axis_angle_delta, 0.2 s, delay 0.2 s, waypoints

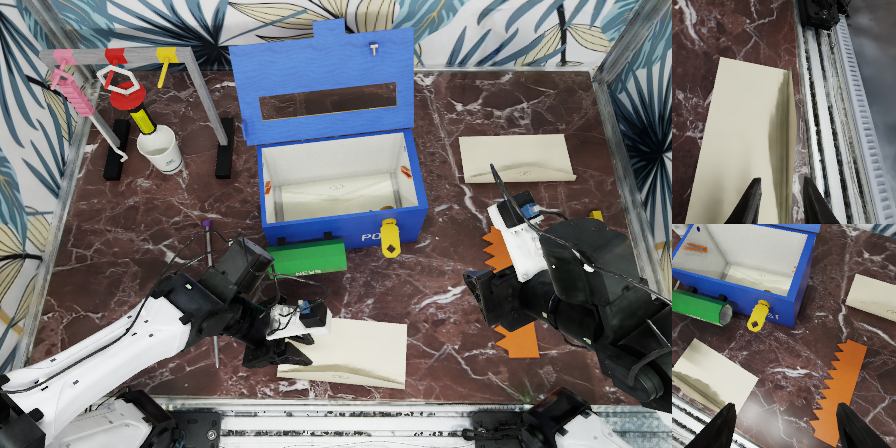R 198 -192 269, 56 31 -77, 42 -91 -6, 74. L 120 65 94, -25 -68 -69, -96 7 28, 33. Camera 3 1 867, 40 2 -92, 0 -100 -2

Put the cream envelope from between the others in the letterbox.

right position: 0.0 0.0 0.0; rotation: 0.58 0.06 0.81 0.7
left position: -0.9 -0.1 -0.2; rotation: -0.40 0.86 -0.31 3.4; gripper: 3.4
